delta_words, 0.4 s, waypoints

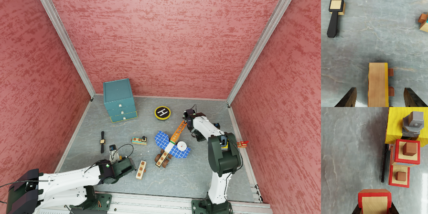R 288 810 432, 60 79 10, 11 4 -99, 30. L -234 825 279, -16 77 62, 97 0 25, 61. Camera 896, 1 77 64, 100 -1 0

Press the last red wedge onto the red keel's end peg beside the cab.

R right 12 up 4 near 34 tipnear 2 cw 8 tipright 2 close 30 L right 0 tipaway 0 open 1
